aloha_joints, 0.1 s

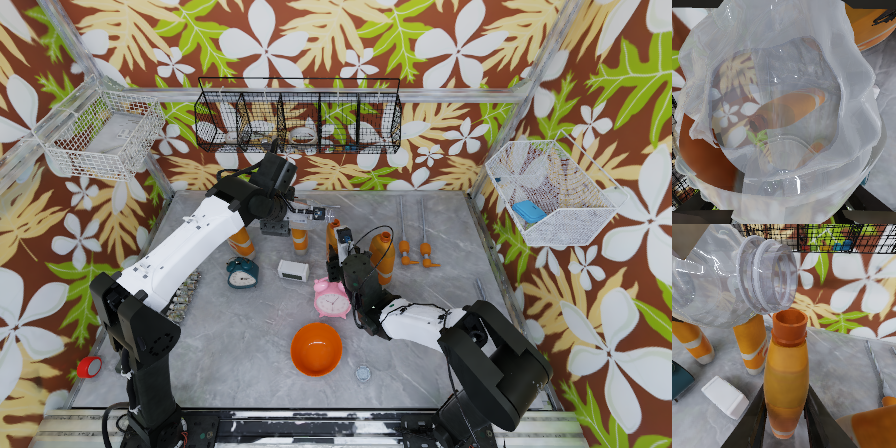R joints 38 93 41 39 20 4, 398 -64 162, 93 29 -23, 30 -95 0, 35. L joints -32 115 119 -60 -14 70, 449 71 235, 59 -9 -81, -80 10 -59, 73. Camera -44 -58 800, 63 0 -78, 0 -100 0
[-0.560, 2.002, 2.072, -1.043, -0.249, 1.214, 0.78, 0.669, 1.629, 0.721, 0.680, 0.356, 0.078, 0.37]

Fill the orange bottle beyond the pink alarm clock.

[-0.531, 1.926, 1.900, -0.905, -0.052, 1.045, 0.65, 0.669, 1.629, 0.721, 0.680, 0.356, 0.078, 0.16]
